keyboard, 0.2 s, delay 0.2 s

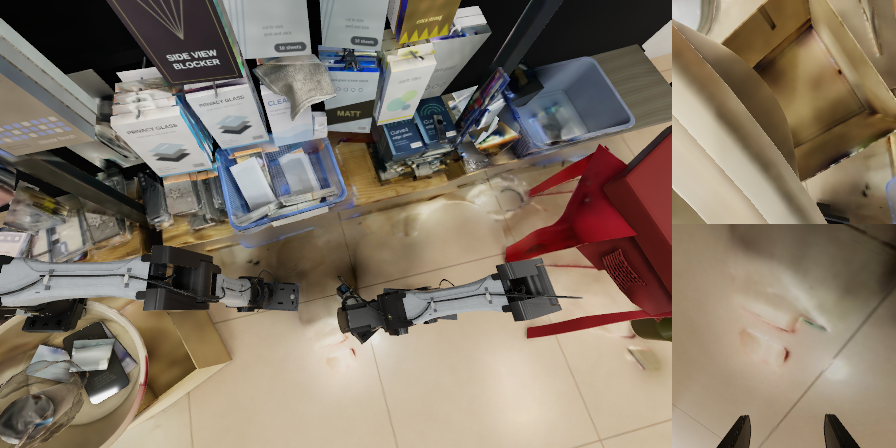R 59 866 -35, -25 95 -22, 73 33 60, 46. L -539 633 1, -24 95 -22, -5 21 98, 5. Camera 1031, 0 96 29, 100 0 0

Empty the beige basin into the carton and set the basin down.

L> a19 r7 w20 i2 e2 j2 x5
